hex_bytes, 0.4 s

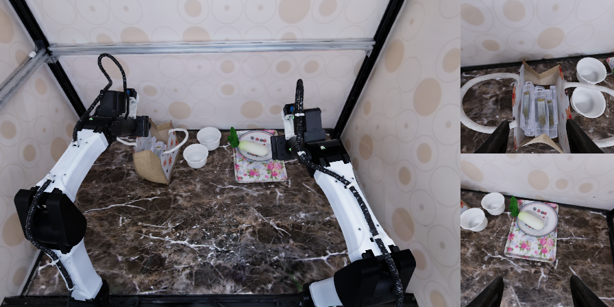R 162 579 532, -12 66 74, 98 -1 18, 71. L -316 618 656, 7 66 74, 100 0 -9, 60. Camera 882, 0 76 65, 100 0 0

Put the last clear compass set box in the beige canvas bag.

8008008008008008003D78027E68008008008005E4
